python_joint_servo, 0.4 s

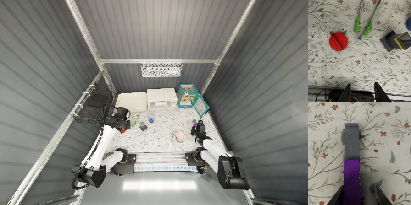R joints -4 54 8 -3 13 13, 232 -353 27, 63 -25 -74, -36 -93 1, 45. L joints -13 59 64 -77 -7 -20, 198 279 203, 31 5 -95, 13 -99 -1, 31. Camera -115 49 882, 63 0 -77, -1 -100 -1
right.servo_j([-0.064, 0.940, 0.138, -0.044, 0.220, 0.229])
right.gripper.move(0.045)
left.servo_j([-0.234, 1.033, 1.116, -1.342, -0.123, -0.344])
left.gripper.move(0.031)

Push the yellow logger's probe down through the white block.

right.servo_j([-0.001, 0.728, 0.330, -0.382, 0.230, 0.222])
right.gripper.move(0.055)
left.servo_j([-0.289, 1.113, 1.127, -1.286, -0.075, -0.180])
left.gripper.move(0.030)
